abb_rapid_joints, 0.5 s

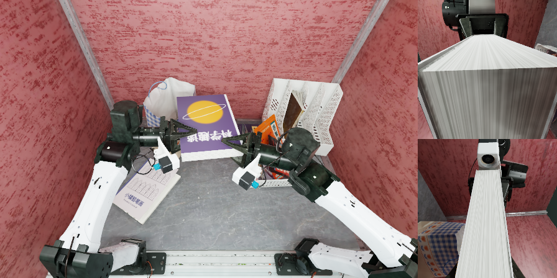R joints 39 66 69 -3 -35 -86, 225 5 429, 28 96 0, 6 -1 100, 36. L joints -10 71 80 -25 74 103, 257 102 430, 11 -99 -8, -5 7 -100, 36. Camera -132 62 885, 64 -1 -77, 0 -100 2
T_ROB_R: MoveAbsJ [39.0,66.2,69.3,-2.8,-35.2,-86.0], vmax, fine, tool0;
T_ROB_R: g_MoveTo 35.9;
T_ROB_L: MoveAbsJ [-9.8,71.2,80.4,-24.6,74.3,102.8], vmax, fine, tool0;
T_ROB_L: g_MoveTo 36.4;

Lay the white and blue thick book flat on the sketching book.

T_ROB_R: MoveAbsJ [40.5,65.7,69.2,3.1,-32.3,-89.8], vmax, fine, tool0;
T_ROB_R: g_MoveTo 0.0;
T_ROB_L: MoveAbsJ [-9.7,71.2,81.0,-25.3,74.5,108.6], vmax, fine, tool0;
T_ROB_L: g_MoveTo 0.0;
